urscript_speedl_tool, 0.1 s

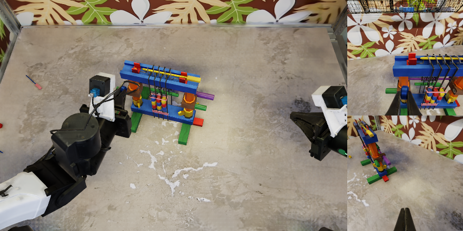R 262 534 281, -60 41 69, 76 0 65, 0. L -125 523 337, 25 20 95, 97 0 -26, 9. Camera 720, -1 88 48, 100 1 0

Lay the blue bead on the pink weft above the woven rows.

speedl(in_tool([0.000, 0.000, 0.000, 0.00, 0.00, 0.00]), a=5) # right
rq_move(255) # right
speedl(in_tool([-0.050, 0.150, -0.026, -0.13, 0.19, -0.01]), a=5) # left
rq_move(255) # left
